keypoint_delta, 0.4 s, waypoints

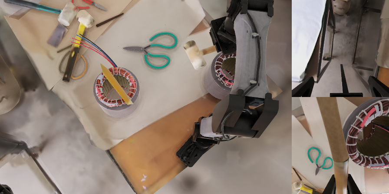R 220 736 371, -2 100 9, 32 9 -94, 18. L -351 647 -68, -30 90 32, 68 -3 73, 92. Camera 940, 0 96 28, 100 0 0

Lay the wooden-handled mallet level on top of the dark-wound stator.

R540493473506502484497499520 L500500500
